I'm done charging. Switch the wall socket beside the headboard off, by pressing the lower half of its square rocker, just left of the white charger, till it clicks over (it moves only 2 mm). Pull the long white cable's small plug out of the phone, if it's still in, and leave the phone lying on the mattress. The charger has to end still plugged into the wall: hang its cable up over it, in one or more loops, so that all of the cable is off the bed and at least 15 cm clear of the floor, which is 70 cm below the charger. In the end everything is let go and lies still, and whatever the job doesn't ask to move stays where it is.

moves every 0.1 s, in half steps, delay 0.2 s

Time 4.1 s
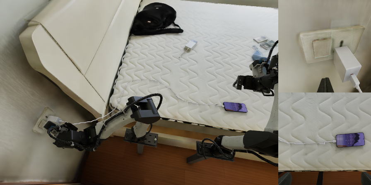C557 R637643356507588548599501483094 L396657306412524541541498591000

L466508504500496494500
L474504502
L478506501
L482508503
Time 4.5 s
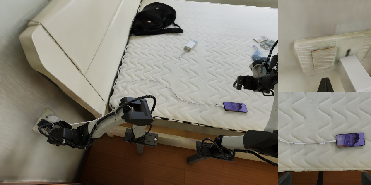C557 R637643356507588548599501483094 L389658308412526540540498591000

L484510503
L486506501
L488504501
L486504501
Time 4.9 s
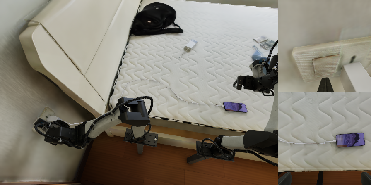C557 R637643356507588548599501483094 L387659309412527539540497592000

L486506503
L484506503
L484506503
L486504503
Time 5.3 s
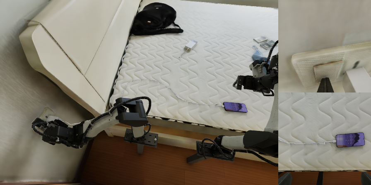C557 R637643356507588548599501483094 L385659309412527539540497592000

L486504505
L486504505
L486504505
L486504503
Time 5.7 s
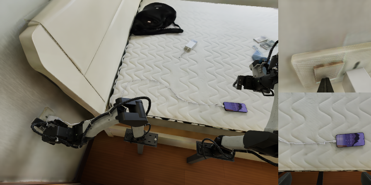C557 R637643356507588548599501483094 L385659309412527539540496592000

L486504505
L486504505
L486504503
L486504503
L486504505
L486504505
L486504505
L486504503
L498498502498498500500
L512492499500496498500
L550476491500492494500
L587458483500486492500
L631442482499486488500
L657448484501486482500
L662484502500494470500
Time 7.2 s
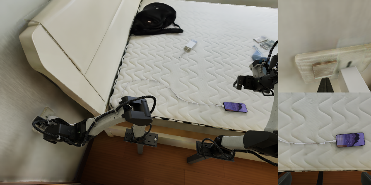C557 R637643356507588548599501483094 L393649309410526536537498593000

L660522528502506460500
L656552569499522454500
L654558597497536454500
L657550619495546456500
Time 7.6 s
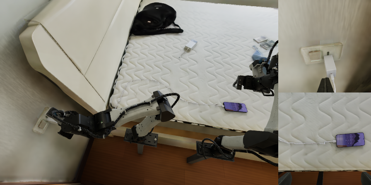C557 R637643356507588548599501483094 L415640311411532533534498594000

L660538633496554460500
L662530626494558464500
L663530618492558468500
L665536606488562471500
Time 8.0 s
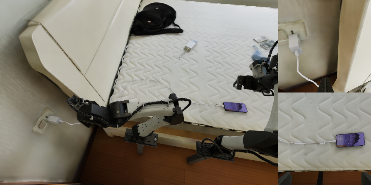C557 R637643356507588548599501483094 L436642329427546550554495584000

L664538594484562473500
L659540577481562479500
L656540565479564483500
L651542553477566489500
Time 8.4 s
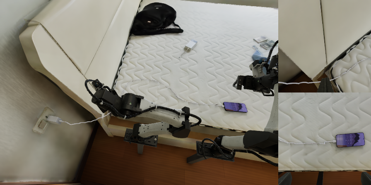C557 R637643356507588548599501483094 L460644349454555570581492559000

L647540547476566493500
L641542544476566493500
L633542540476562495500
L625542539476560497500
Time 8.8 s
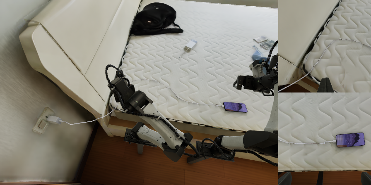C557 R637643356507588548599501483094 L486647361489562578598495517000

L617546543474558500500
L615544545478556501500
L617536547484556503500
L623528541492554504500
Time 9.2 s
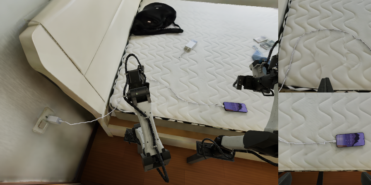C557 R637643356507588548599501483094 L509654368520572567597494477000

L628526536496554504500
R506508502498502500500 L634526528500552504514
R512514501 L636528524502548504507
R530536504494508502488 L639530516508544504505
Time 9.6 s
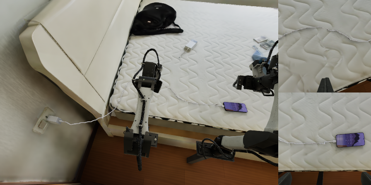C557 R637643356507588548599501483094 L532662373539578549584492446003

R549554509490514505488 L643534511508542504500
R565572514488518505482 L647540505510538503506
R573582520488518505488 L648546501510534503505
R579586521488518505482 L652546499512532503507
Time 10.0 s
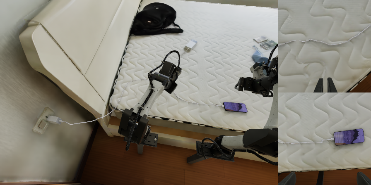C557 R642650356508590542597503476077 L557669373549579537565495424009

R581584521488518503488 L652544501514532503505
R581584521488518503482 L655540505516532501506
R581586519488518503488 L657538505516534501500
R583588517486518503482 L656538503516536501506
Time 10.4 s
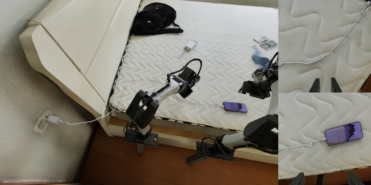C557 R654665359508594533593505465053 L583679370553580527547499412017

R585588515486520503488 L658540498516538503505
R585590513484520501482 L656544497514540505507
R587592509482522501487 L654548493514542505505
R587592509482524501482 L652552491512542507506
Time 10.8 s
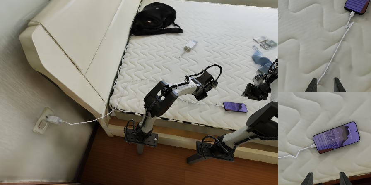C557 R666679362506596526590506456030 L610687369557580521529504404025

R589588509482526501488 L647558487511544509500
R585572511486524499489 L631558484509542511505
R583556513488522497494 L609564477505540516500
R565536508492518494492 L565560474501532518500
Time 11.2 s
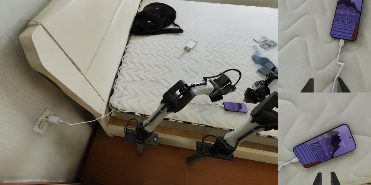C557 R677697363504599515584505446008 L639693369561577516510513401032

R550524503492514494500 L534554474497526518500
R532510496494510496500 L498546474493520518500
R524500497496506496500 L487536479491514517500
R518498495496506496500 L481534479491512515500
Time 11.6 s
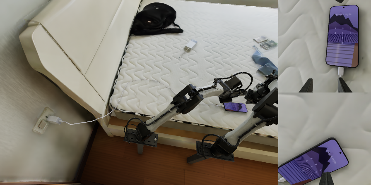C557 R684702365505599512581503441000 L651698368561578513499518402034

R516498495496504496500 L483532481491510513500
R516498495496504496500 L483536481491510513500
R514498493496504498500 L485536481491508513500
R512500493496504498500 L487530485493506510500
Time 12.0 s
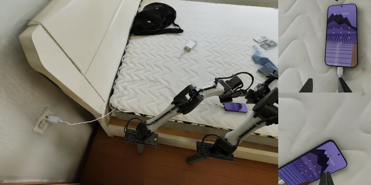C557 R685702365506599512580503440000 L650698367560579512497517402034

R506502492 L491520491494504506500
R500504494 L496506496
hold
L500496502
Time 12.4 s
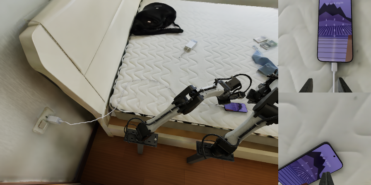C557 R687702365508599511579501439000 L649702365556583507493513401034

L500496504
L500498504
L500496504
L500498504
L500498504
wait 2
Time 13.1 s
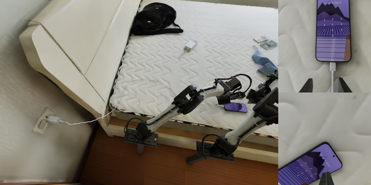C557 R687702364507599511579501439000 L649702365556583507493513401034

hold
R500510498498500502500 L502506500500500500500
R500520496496500504500 L504514498498500502500
R500534494494500504500 L508526496498500506500
R500542494494500506500 L510538493496500508500
R502544492494500506500 L505550490495500512500
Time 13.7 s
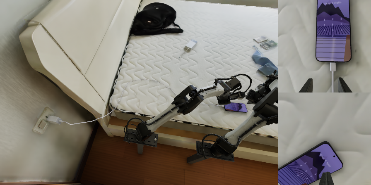C557 R686704364506599509579501439000 L650702366556582507493513401034

R504548492494500506500 L499556486493500514500
R504546492496500504500 L499550482493500514500
R504542494498498502500 L497544482495500512500
R502536496498498502500 L497534482495500510500
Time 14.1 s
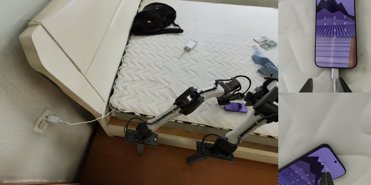C557 R686711363501600504579502438000 L651709366553584505492511401034

R500534494 L497528484497500510500
R498534492 L497524486496498508500
R498532492 L497524486496498508500
R498526492 L493522486496498508500
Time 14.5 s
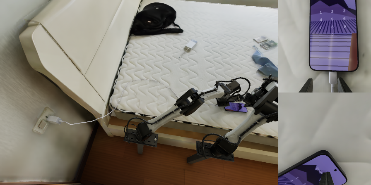C557 R687714363501600504579502438000 L652712365552586504491510401034

R498524492 L495520486496498508500
R496520492 L493518488496498506500
R495520490 L495516488498498506500
R495520490 L495516488498498506500
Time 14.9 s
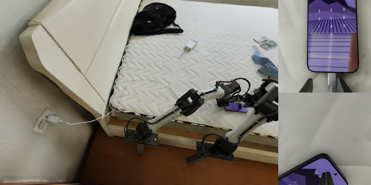C557 R687714363501600505578502438000 L652712365551586504491510401034

R495520490 L495516488498498506500
R493518490 L493516490498498506500
R493518488 L494514494
R493518488 L494512500
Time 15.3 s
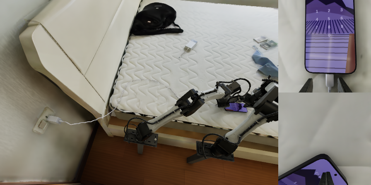C557 R687715363502600505578502438000 L652713363550586503491509401034

R493518488 L494510504
R493518488 L494506504
R493518488 L496504504
R493518488 L496504504
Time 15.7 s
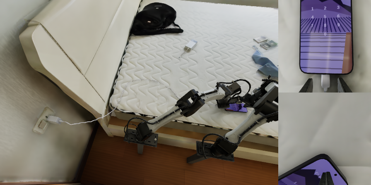C557 R687715363502600505578502438000 L652714363549587503491508401034

R493518488 L496504504
R493518488 L496504504
R493518488 L496504502
R493518488 L496504502
R493518488 L496504502
R493518488 L496504502
R493518488 L496504502
R493518488 L498504502
R493518488 L498504502
R493518488 L498504502
R493518488 L498504502500500502466
R493518488 L498504502500500502466
R493518488 L498502500498500500487
R493518488 L500502500498500500490
R493518488 L500502498500500500490
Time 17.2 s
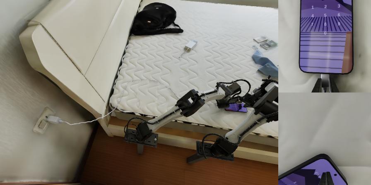C557 R687715363502600505579502438000 L651714363549587503492508401010

R493518488 L500500498500500500490
R493518488 L490500499
R493518488 L480500503
R493518488 L474500502
R493518488 L480498497
R493518488 L474498498
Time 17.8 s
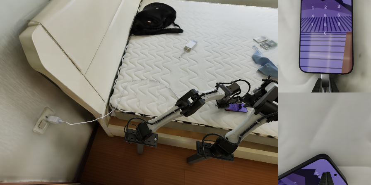C557 R687715363502600505579502438000 L651714363551586504492509401010

R493518488 L468498498496502506490
R493518488 L462496498496502506490
R493518488 L456496499496502508490
R493518488 L454496501494502508490
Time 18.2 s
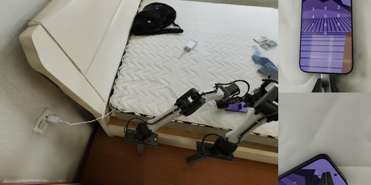C557 R687715363502600505579502438000 L651714363553585505492511401010

R493518488 L456496501495500510490
R493518488 L456498501493500512490
R493518488 L456498501493500514490
R493518488 L456498501493500514490
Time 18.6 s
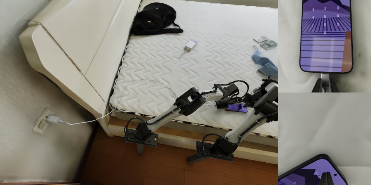C557 R687715363502600505579502438000 L651714363555584506492512401010

R493518488 L456496501493500514490
R493518488 L456498501493500514490
R493518488 L468498498495500510490
R491518489 L492496492
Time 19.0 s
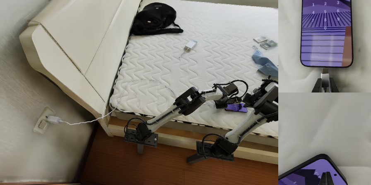C557 R687715363502600505579502438000 L647714364550586504492510401010

R493518488 L505496490
R493518488 L511496489
R493518488 L509496489
R491518489 L509496489
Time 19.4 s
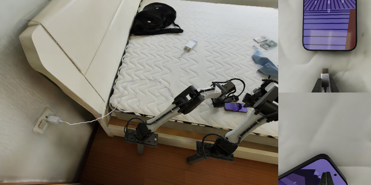C557 R687715363502600505579502438000 L644714365548588503492508401010

R493518488 L508496494
R493518488 L508496496
R493518488 L508496496
R493518488 L508496496
R493518488 L508496498
R493518488 L506496498
R493518488 L506496498
R493518488 L506496498
R493518488 L506496498
R491518489 L506496498
R493518488 L506496498
R493518488 L506496498500500498522
R493518488 L506496498500500498522
R493518488 L506496498500500498517
R493518488 L504498498
R493518488 L504498502
R493518488 L504498502
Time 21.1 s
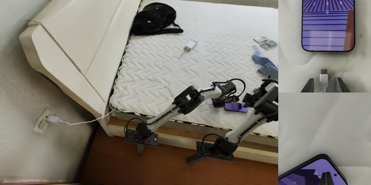C557 R687715363502600505579502438000 L644714364548588503492508401031

R493504490 L504484504502500496500
R496490492500498500500 L504472504502500494500
R498450494508498494500 L504432506505500486500
R500410500515498485500 L502394508509500479500
R472370498523490483514 L483368519511502477500
R446338499531482478514 L472346538514506473500
R403338494531470480531 L434374562513512481500
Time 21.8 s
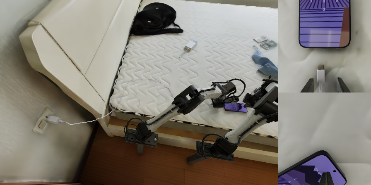C557 R687709363505600508579501438003 L642709363548587503491509401031

R373354490531462486521 L397416580511516491500
R349374491528456492530 L364462598506518502500
R345382489528454496520 L352484597504520506500
R347384487528456496530 L357486585504526506505
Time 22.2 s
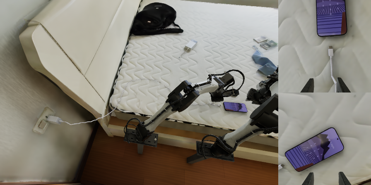C557 R673686360515596523586499450044 L629697371550586505487514402031

R345384485530456496521 L360478575506530506505
R355394483526458496525 L364470570508532504500
R365404480524462499515 L360472569508532504500
R397430482516470501513 L356476569506532506500
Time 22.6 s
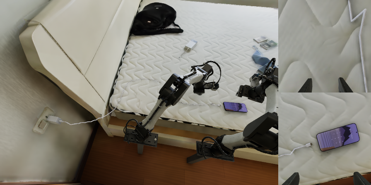C557 R651668358514591539595499469081 L605700386542591501477512403035

R425446489514478503506 L354482569504532506500
R454458495512488503500 L354482567504532508505
R470462500514492503500 L356480569504532508505
R476460503516494501500 L372484566504530506500
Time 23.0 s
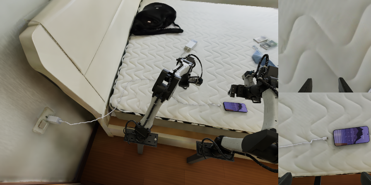C557 R640663356509591541598499480093 L580700398535594498466511407038

R480458505516494501500 L381498559502528508500
R480460505516494501500 L408514538498524508500
R480460505516494501500 L433518524496518506500
R482464505514496501500 L461512512496512504500
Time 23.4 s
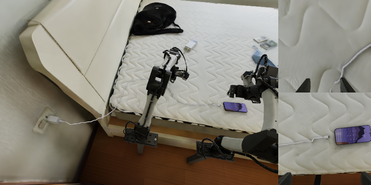C557 R639662356509591542598500481093 L562697408532595498455513411040

R488476503510498501500 L477504509498508502500
R494492502 L483504509
L483504509
R500504502 L483506511
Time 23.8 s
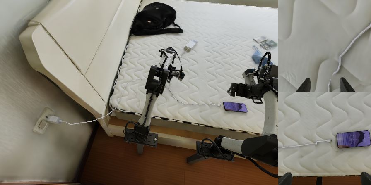C557 R637657356508587548598501483093 L559698408530595495450511414040

R500504502 L483506513
R502504502 L485504511
R502504502 L490504507
R502504500 L496502502
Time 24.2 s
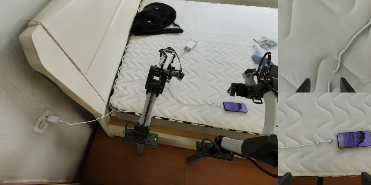C557 R637657356507587548598501482093 L557698410530595495450511414040

R502504500
R502504500
R502504500
R502504500
R502504500 L502508496498504500500
R502504500 L503518490496508502500
R502504500 L505536480492516504500
R502504500 L508552471488522507500
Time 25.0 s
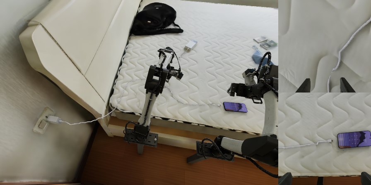C557 R637657356507587548598501482093 L556699410530595494449510415040

R502504500 L508562465484526507500
R502504500 L508568461485528509500
L510556463486526507500
L512540469490522507500
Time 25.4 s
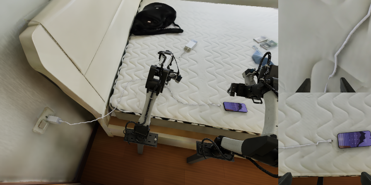C557 R637657356507587548598501482093 L556708407526595485441503419040

R500504502 L508528473492516504500
L507522478494512504500
L505518482494510502500
L505518482494508504500
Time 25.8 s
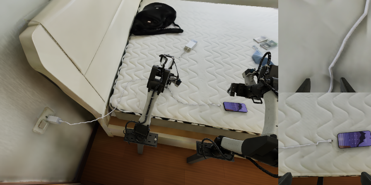C557 R637658356507588548598501482093 L557713405523595480435500424040

L505516482494508504500
L505510484496506502500
L507506484496506502500
L505506484496504502500
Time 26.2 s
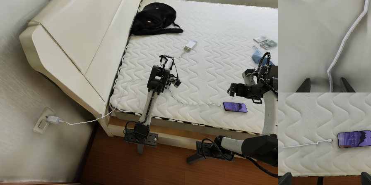C557 R637658356507588548598502482093 L556714405523595479434499425040

L505506484496504502500
L505506484496504502500
L505506484
L505506486
L503506488
L498506492
